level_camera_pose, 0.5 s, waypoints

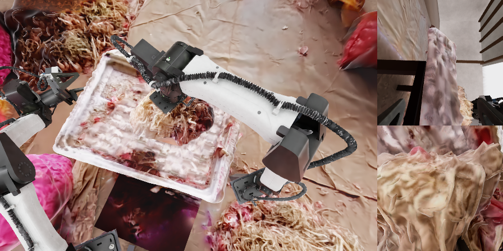R -38 535 217, -10 99 12, 70 -2 72, 24. L -383 644 335, 80 8 59, 6 -100 5, 93. Camera 1015, 4 97 25, 100 -4 0
R490634304490599512570498572024 L404661334580508559506400505093

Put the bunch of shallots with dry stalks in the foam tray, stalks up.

R480638298483597514563500578000 L404661334580508559506400505094
